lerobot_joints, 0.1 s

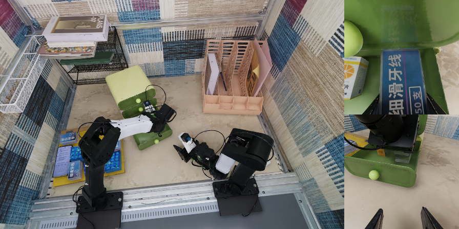R joints 53 94 3 72 13 3, 224 -74 67, 73 60 -33, 64 -77 0, 49. L joints -46 116 76 -26 -38 -59, 380 50 61, 66 18 -73, 33 -94 7, 53. Camera -150 -21 901, 55 -3 -84, -10 -100 -2
{"right_j1.pos": 52.6, "right_j2.pos": 93.7, "right_j3.pos": 3.1, "right_j4.pos": 71.9, "right_j5.pos": 12.6, "right_j6.pos": 3.4, "right_grip.pos": 55, "left_j1.pos": -46.5, "left_j2.pos": 116.2, "left_j3.pos": 76.2, "left_j4.pos": -25.5, "left_j5.pos": -38.0, "left_j6.pos": -59.1, "left_grip.pos": 58}

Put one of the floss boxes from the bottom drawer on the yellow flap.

{"right_j1.pos": 52.6, "right_j2.pos": 93.7, "right_j3.pos": 3.1, "right_j4.pos": 71.9, "right_j5.pos": 12.6, "right_j6.pos": 3.4, "right_grip.pos": 55, "left_j1.pos": -48.5, "left_j2.pos": 114.7, "left_j3.pos": 76.1, "left_j4.pos": -28.6, "left_j5.pos": -38.7, "left_j6.pos": -61.7, "left_grip.pos": 13}
